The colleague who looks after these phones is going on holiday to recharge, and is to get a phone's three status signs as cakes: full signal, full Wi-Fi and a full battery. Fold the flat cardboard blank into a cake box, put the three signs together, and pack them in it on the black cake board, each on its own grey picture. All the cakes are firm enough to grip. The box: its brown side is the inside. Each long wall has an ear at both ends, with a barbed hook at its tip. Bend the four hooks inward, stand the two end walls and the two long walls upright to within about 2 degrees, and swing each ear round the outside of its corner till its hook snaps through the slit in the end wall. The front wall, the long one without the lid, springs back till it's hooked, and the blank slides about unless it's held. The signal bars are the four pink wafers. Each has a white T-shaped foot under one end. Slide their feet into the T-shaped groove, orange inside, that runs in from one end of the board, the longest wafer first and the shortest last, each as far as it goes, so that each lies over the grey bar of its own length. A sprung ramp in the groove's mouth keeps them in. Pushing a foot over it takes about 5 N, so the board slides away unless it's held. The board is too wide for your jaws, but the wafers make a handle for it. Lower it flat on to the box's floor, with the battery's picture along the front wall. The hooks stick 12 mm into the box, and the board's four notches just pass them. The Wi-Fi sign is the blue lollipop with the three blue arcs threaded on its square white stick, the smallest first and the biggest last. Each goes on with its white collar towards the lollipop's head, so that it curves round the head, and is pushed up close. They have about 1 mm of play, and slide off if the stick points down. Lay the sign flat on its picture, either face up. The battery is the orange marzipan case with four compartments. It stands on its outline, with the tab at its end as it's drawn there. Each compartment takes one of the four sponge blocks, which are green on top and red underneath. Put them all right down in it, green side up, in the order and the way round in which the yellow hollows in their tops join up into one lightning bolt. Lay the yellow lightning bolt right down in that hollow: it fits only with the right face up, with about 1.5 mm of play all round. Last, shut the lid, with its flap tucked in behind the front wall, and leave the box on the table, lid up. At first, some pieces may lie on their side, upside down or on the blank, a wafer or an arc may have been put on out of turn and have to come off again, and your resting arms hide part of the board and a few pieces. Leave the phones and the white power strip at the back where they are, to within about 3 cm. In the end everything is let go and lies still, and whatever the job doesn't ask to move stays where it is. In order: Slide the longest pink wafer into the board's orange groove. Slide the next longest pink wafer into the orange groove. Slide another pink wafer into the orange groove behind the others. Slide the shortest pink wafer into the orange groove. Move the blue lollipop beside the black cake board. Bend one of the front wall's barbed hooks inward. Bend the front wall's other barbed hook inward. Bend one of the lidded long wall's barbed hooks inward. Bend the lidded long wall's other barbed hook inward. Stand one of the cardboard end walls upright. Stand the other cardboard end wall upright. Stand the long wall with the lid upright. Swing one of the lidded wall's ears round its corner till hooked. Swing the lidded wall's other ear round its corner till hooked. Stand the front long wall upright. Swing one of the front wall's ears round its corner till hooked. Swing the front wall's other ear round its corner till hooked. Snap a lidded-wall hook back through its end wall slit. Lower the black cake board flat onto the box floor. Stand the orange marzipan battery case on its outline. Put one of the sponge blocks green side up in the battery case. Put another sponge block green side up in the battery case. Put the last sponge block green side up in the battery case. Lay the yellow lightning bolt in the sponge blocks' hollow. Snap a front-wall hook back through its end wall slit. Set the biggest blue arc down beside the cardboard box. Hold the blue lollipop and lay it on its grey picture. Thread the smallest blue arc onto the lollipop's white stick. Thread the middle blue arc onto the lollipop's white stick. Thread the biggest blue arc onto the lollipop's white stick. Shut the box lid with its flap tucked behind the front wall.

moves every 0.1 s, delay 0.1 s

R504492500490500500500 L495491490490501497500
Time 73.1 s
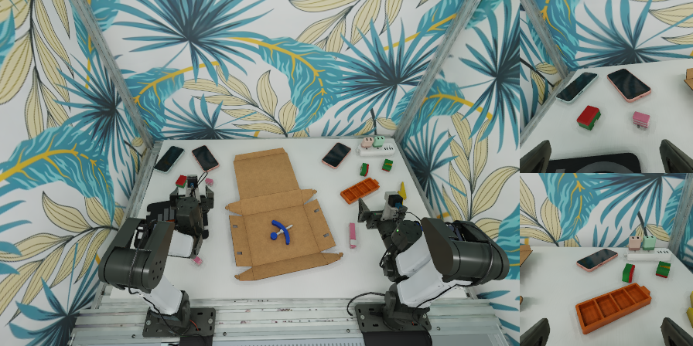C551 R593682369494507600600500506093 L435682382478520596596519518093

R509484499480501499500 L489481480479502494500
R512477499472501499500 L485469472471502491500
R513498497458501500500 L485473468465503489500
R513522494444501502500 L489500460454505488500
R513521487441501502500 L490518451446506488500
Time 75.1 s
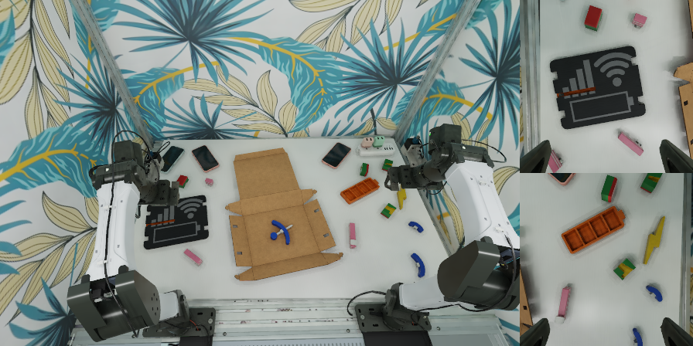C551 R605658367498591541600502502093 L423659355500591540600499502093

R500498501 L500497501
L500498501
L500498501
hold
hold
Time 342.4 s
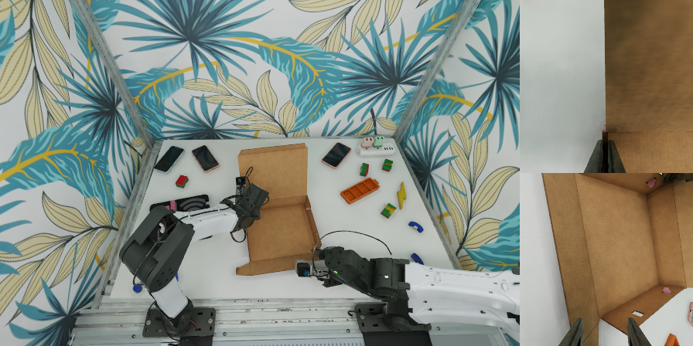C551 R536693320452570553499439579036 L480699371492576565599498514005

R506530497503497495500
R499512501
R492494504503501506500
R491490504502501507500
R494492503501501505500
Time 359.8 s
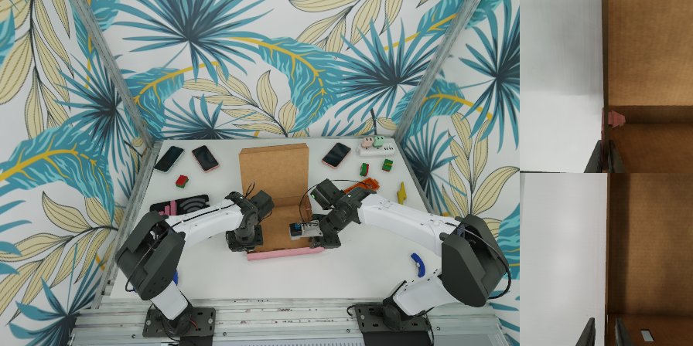C551 R536693333463593492487503599016 L485701332502600500599498511005

R501502499 L496505498499496501496
R501502499 L497505498499496501496
R501501499 L496505498499496501496
R502502499 L496505498499496501496
R502502499 L496505498499496501496
R502502499 L496505498499496501496
R503491499497506497500 L496505498499496501496
R504481500495513496500 L496505498499496501496
R506481501490529493510 L496505498499496501496
R508485503487544490510 L496505498499496501496
R512492502484554487513 L496505498499496501496
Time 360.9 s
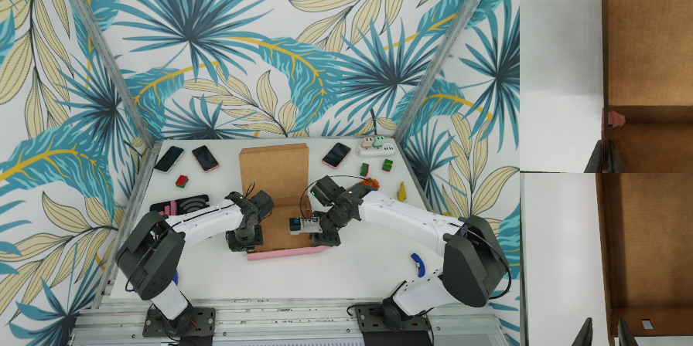C551 R536689333465593492501509600023 L485701332502600500599498511005

R514495502483560486508 L496505498499496501496
R514495504484564486512 L496505498499496501496
R514496504485566486508 L496505498499496501496
R514498505486566486512 L496505498499496501496
R514499505487567486508 L496505498499496501496
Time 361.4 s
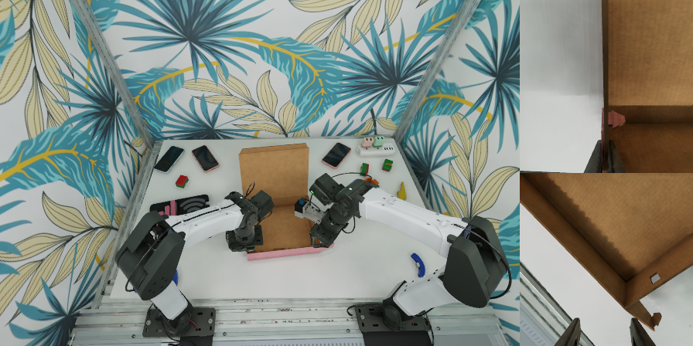C551 R540687334475597495567521572043 L485701332502600500599498511005

R514499505489567486512 L496505498499496501496
R514498505491568486508 L496505498499496501496
R514497506494568486511 L496505498499496501496
R515498506496568486508 L496505498499496501496
R515500506498566487511 L496505498499496501496
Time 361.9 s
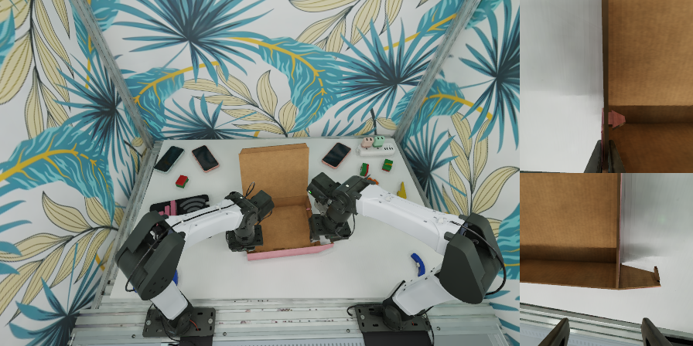C551 R544686334486599498599514500061 L485701332502600500599498511005

R515502506499564487507 L496505498499496501496
R512518507500547490500 L496505498499496501496
R509532507501529492500 L496505498499496501496
R507530506501516494500 L496505498499496501496
R506520506502509495500 L496505498499496501496
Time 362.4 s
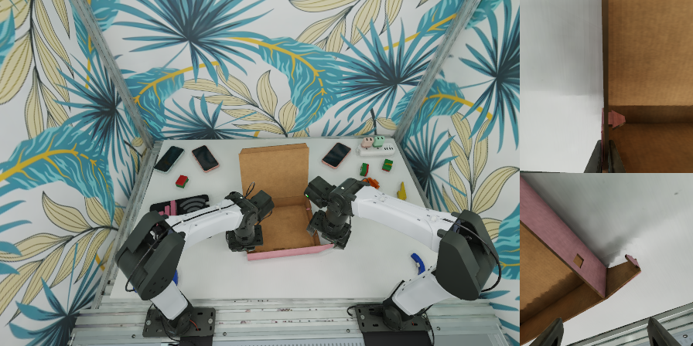C551 R546690335495600500584504447070 L485701332502600500599498511005

R503507508503505497500 L496505498499496501496
R504503507503503497500 L496505498499496501496
R506503504502502496500 L496505498499496501496
R507503503502502496500 L496505498499496501496
R506503503501502496500 L496505498499496501496
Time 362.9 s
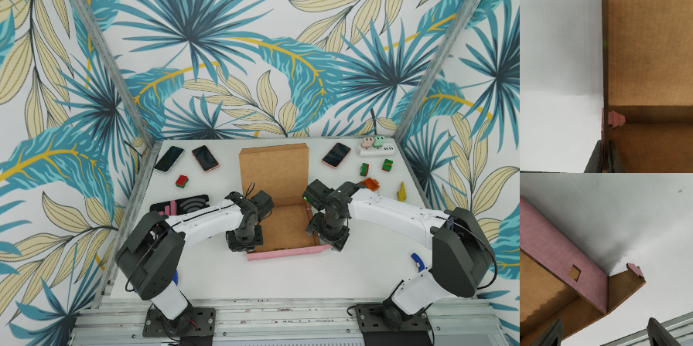C551 R547694336496600501581503441070 L485701332502600500599498511005

R505503501500501497500 L496505498499496501496
R503502501 L496505498499496501496
R502501500 L496505498499496501496
L496505498499496501496
L496505498499496501496
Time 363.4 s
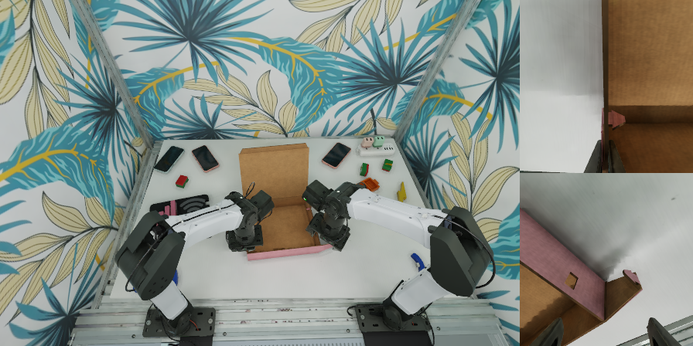C551 R548695336499600502580502441070 L485701332502600500599498511005

L496505498499496501496
R500507499 L496505498499496501496
R500515500 L496505498499496501496
R499522500 L496505498499496501496
R498524502501501501500 L496505498499496501496
R496515504 L496505498499496501496
R495507506503501502500 L496505498499496501496
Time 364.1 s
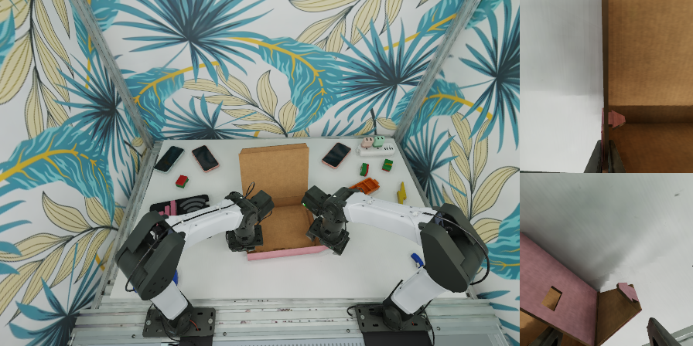C551 R549700335501600499580498441070 L485701332502600500599497511005

R493501509503498502490 L496505498499497501496
R493500511502496502490 L496505497499496501496
R494499510501491502487 L496505498499496501496
R494497510501486502492 L496505498499496501496
R495496509502482502489 L496505498499496501496
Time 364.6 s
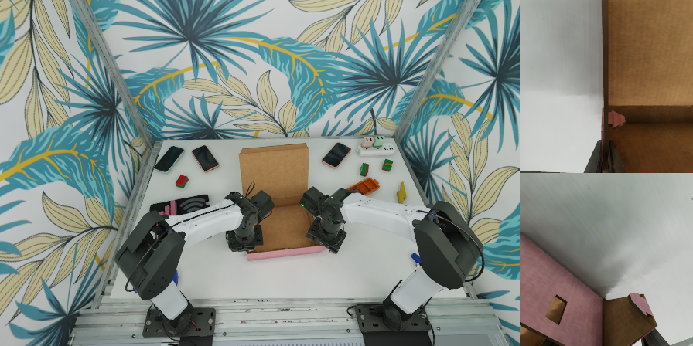C551 R548703336501600500582499443055 L485701332503600500599497511005

R496496508502480502492 L496505498499496501496
R495496507501479501489 L496505498499496501496
R495496507501478501492 L496505498499497501496
R496496507501478501487 L496505498499497501496
R496496507501477502490 L496505498499497502496
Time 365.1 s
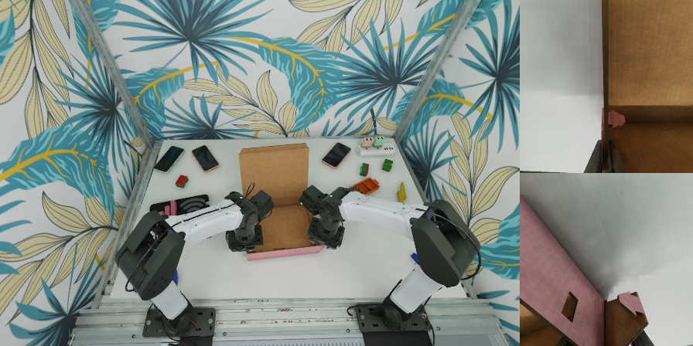C551 R547703337501600500592499461039 L485701332503600500599497511005

R496496507501478502486 L496505498499497501496
R497496506501478501490 L496505498499496501496
R497496506501478501488 L496505497499497502496
R498496506501478500492 L496505497499497502496
R498496506501478500491 L496505498499497502496
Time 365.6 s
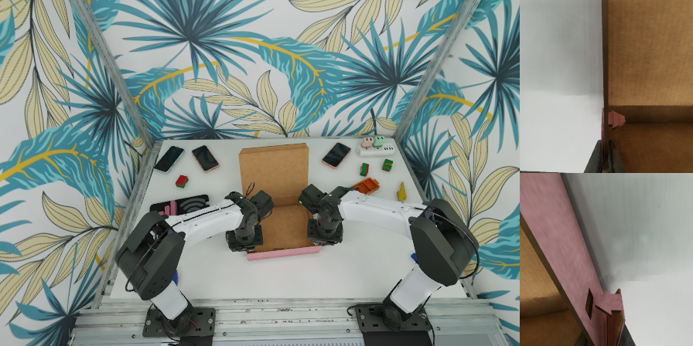C551 R546703338499600500599501488016 L485701332503600500599497511005

R497496505501478499494 L496505498499497502496
R498496505501483500500 L496505497499497502496
R499497504501489500500 L496505497499497502496
R499497504502493500493 L496505497499497502496
R499497504501496500494 L496505497499497502496
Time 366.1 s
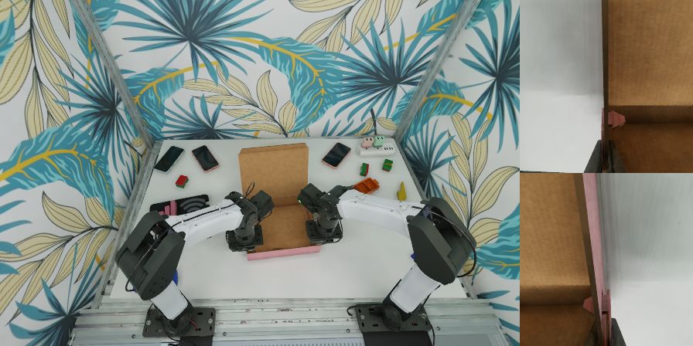C551 R545703339498600499600502507006 L485701332503600500599497512005

R500497504 L496505497499497502496
R499496505 L496505497499496502496
R499497504 L496505497499497502496
R499497504 L496505497499497502496
R499497504 L496505497499497502496
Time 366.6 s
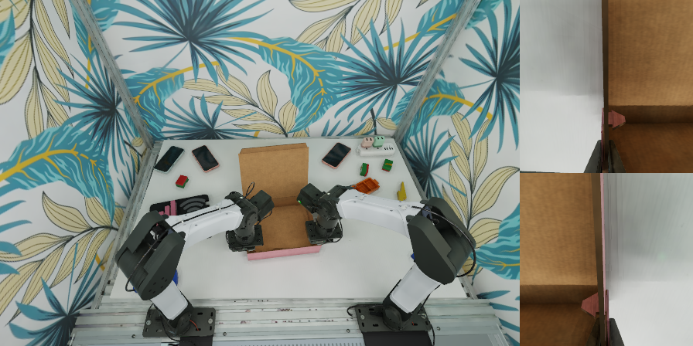C551 R545703339499600499599501510005 L485701332503600500599497512005

R499497504 L496505497499497502496
R499498503 L496505497499497502496
R498498502 L495505496499497502496
R498499502 L495505496499497502496
R498499502 L495505496499497502496
R498499502 L495505496499497502496
R498499502 L495505496499497502496
L495505496499497502496
L495505496499497502496
L495505496499497502496
L495505496499497502496
L495505496499497502496
L495505496499497502496
L495505496499497502496
L495505496499497502496
R499500500501500501514 L495505496499497502514
R499500500501500501512 L495505496499497502512
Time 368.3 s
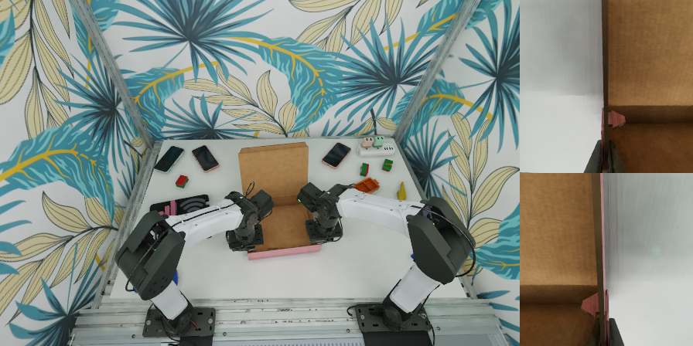C551 R545702339500600499599500510006 L486701333503600501599497512006

R499500500501500500509 L495504495498497502509
R500500496 L496497495
R501500495499497499500 L498494497
R502500495 L498494497
R502500496 L499494498
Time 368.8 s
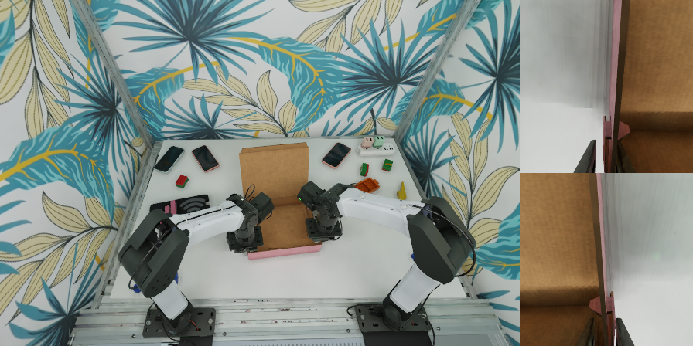C551 R545702341498600501600502507016 L485704332501600500599498515016

R502500496 L500494499
R501490496 L501484499
R501481496 L501474500
R501472497 L502467500
R501468498 L501466500
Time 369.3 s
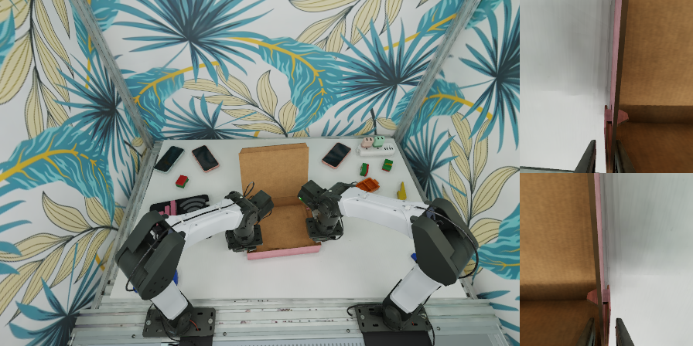C551 R545699341498600501600502508016 L484699332501600500599499515016

R502478497 L499478497
R504490495498500498500 L498490496
R504499494497500498500 L498498496
R503501496498500498500 L500499498
R501501497 L502499500
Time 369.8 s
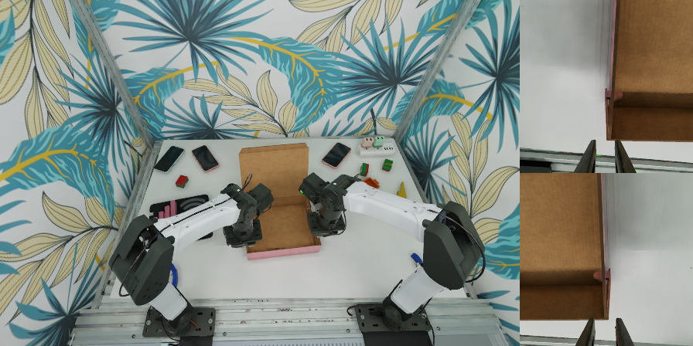C551 R545692341498600502600502508016 L484693332501600500599499515016

R501501498 L503499501
L503499501
L503499501
L503500501
L502500500
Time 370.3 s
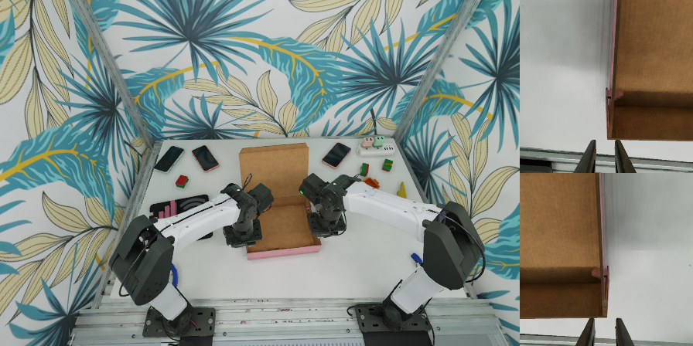C551 R545692340499600501600501509016 L484692332501600500599499515016

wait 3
R499491503 L501491503501501500500
R498482506501500500500 L501482506502501500500
R494484520508500501514 L503483523509502501514
R492492531514500501514 L502491537516503503514
R492500535516500500507 L499500542517503505508
R490502539517500501500 L500504544517503506500
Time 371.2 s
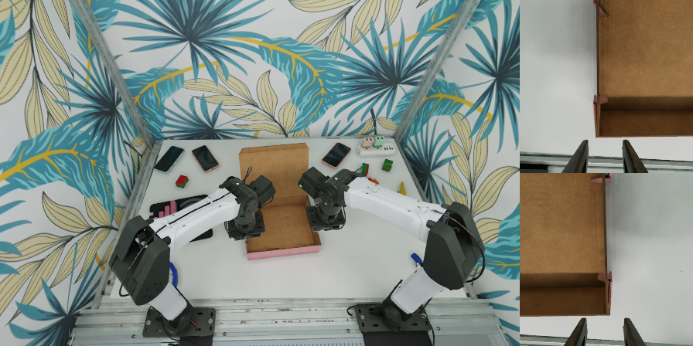C551 R544687345498600509600501509029 L487687338504600508599495514029

R491503530512499501500 L500505533513503505500
R493502521508499501500 L500503523509502504500
R496501513505499501500 L498502514506502503500
R497500510503500501500 L498502510504501503500
R498501508 L498503508503501502500
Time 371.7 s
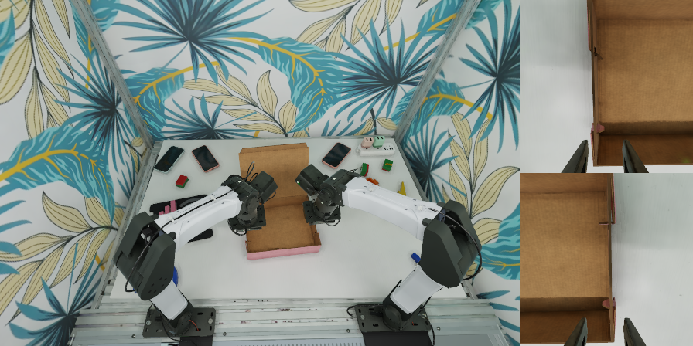C551 R542687352497598519600501509030 L487687345501598519599497512029

R498501507 L498503508503501502500
R498501506 L498503506
R499500504 L498503504
R499500503 L499502501
L499502499
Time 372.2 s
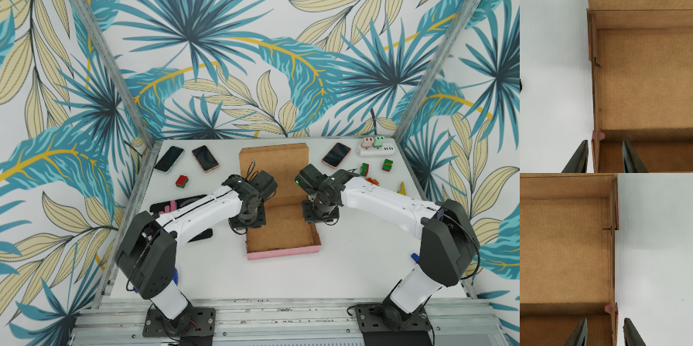C551 R541688353497598521600501510030 L487688348500598522599497511029

L499502499
L499502498
L499502498
L499502498
L499502498
L499502498
L499501498
hold
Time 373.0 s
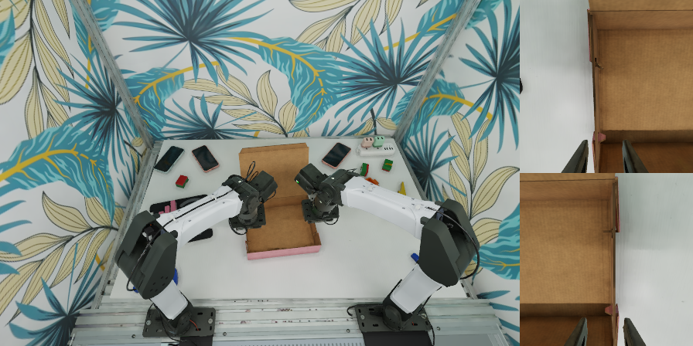C551 R541688353496598521600502510030 L487688348500598522599498511029

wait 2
R503501499494500499500 L497499505507500501500
R505502498489499498500 L495498510514500501500
R506504496484499498491 L493495515521500502493
R506506491480498499491 L494486521526500500493
R505514487483498499495 L497481527532501499490
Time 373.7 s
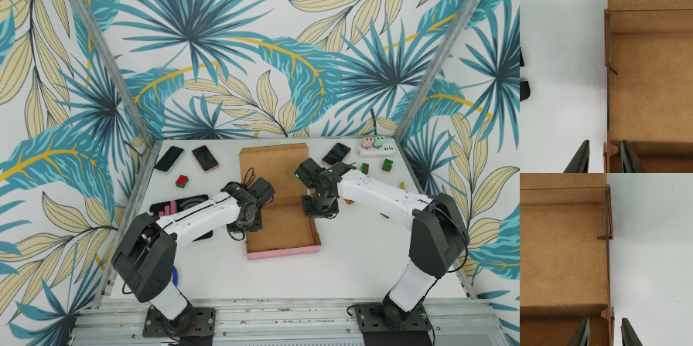C551 R542688356498599516600500508026 L483692348495596527599502512027

R503522486487498500500 L497481529534501500494
R501518486491498501500 L499492526529500500500
R501513487493498501500 L503501523523500499500
R499508490495498501500 L506498519516500497500
R499506491496499501500 L508492515512501497500
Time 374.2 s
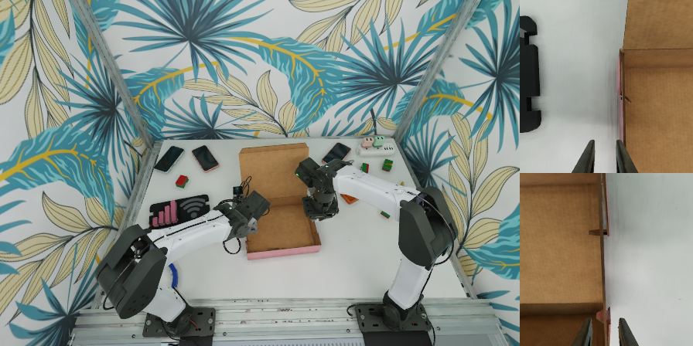C551 R543692355500600504600500509021 L478694353492584553599503511018

R500506491496499501500 L510487512509501497500
R500506491496499500500 L508489509507501497500
R500505492497499500500 L506491506505501498500
R500503494 L505492504504501498500
R501502496 L504493503503501499500
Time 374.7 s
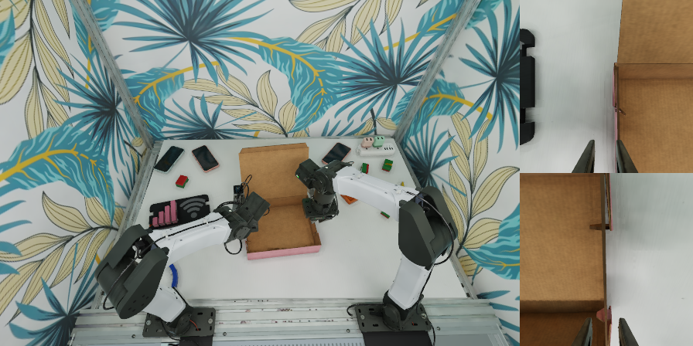C551 R543693354499600501600501510021 L480693356493581559599500511018

L503494502
L502495501
L501496501
L501496501
L501497501
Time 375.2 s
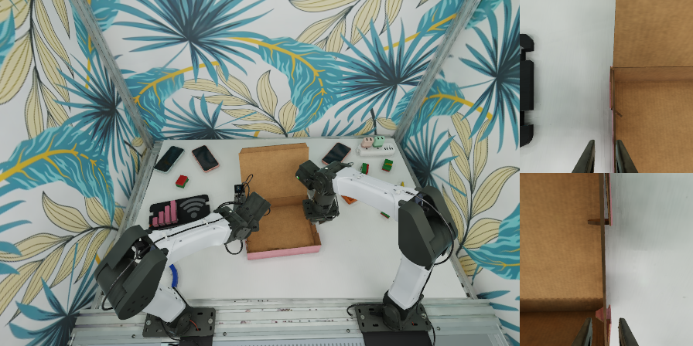C551 R543694353499600500600501510021 L480692357494579561599500510018

hold
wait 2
R500504501 L500505501
R500510501 L500510502
R500515501 L500515503
R499518502 L498521502
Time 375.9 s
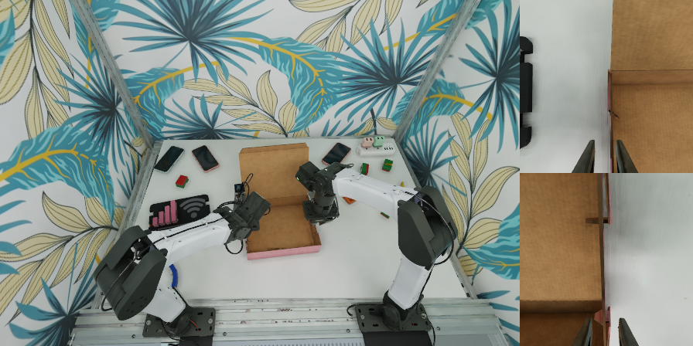C551 R544696352499600500600501510021 L481691357495578562599498510018

R498519504 L498526500
R498520504 L498529500
R498515504 L498528500
R498509503 L498528501
R498504504500501500479 L497522500
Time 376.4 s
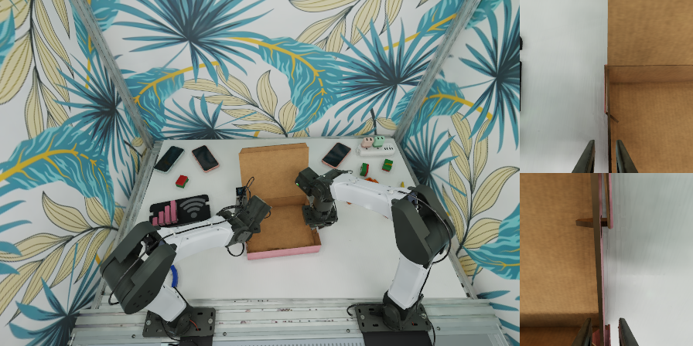C551 R544701352499600500599501510021 L482697358496578562600498510018

R499503503500501500479 L497517500
R499503502500501500494 L496512499
R499503502 L496512499
R500503501 L495512498497499501500
R500503501 L494513498497499502500
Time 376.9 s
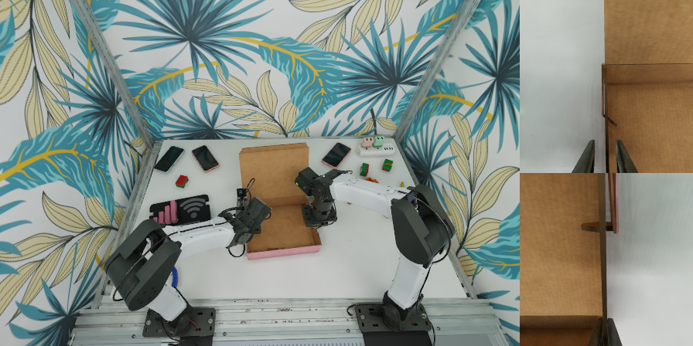C551 R543702353498600501599501510002 L482699359496578563600497509018

R500503501 L495512497497499502500
R500503501 L497508497
R500503501 L499503502
R500503501 L500500507
R500503501 L499500511
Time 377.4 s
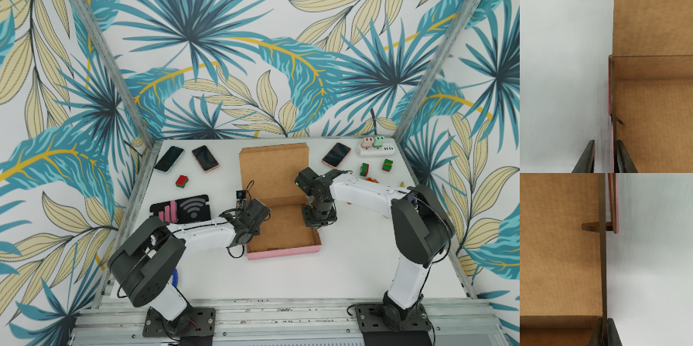C551 R543702353498600501599502510002 L481702358494579561599499510018

R500503501 L499499513
R500503501 L499497514
R500503501 L500496515
R501503501 L500496511
R501503501 L501496508
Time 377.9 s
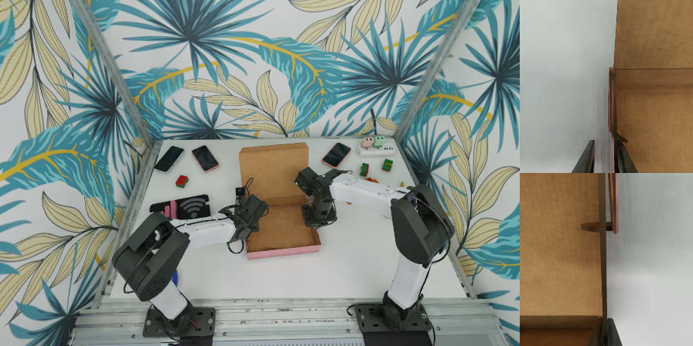C551 R543702353498600501600502510002 L480703362495580560599499510018

R501503500 L501495506
R501503500 L501495506
R501503500 L501495506
R501503500 L501495505
R501503501 L502494499
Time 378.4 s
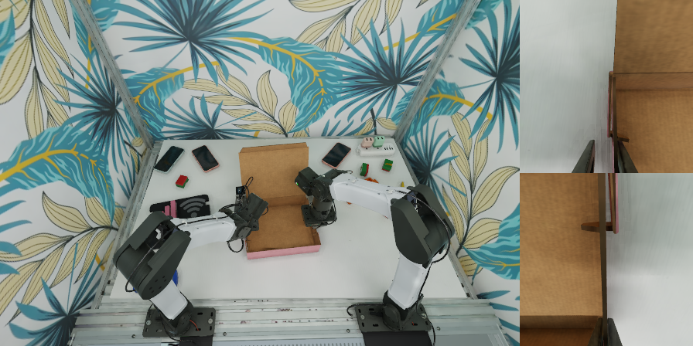C551 R543702353498600501600502510002 L480703363494580560599499510018

R501503500 L502495492
R501503500 L502492489
R501503500 L501489487
R501503500 L501481487
R501503500 L500475489
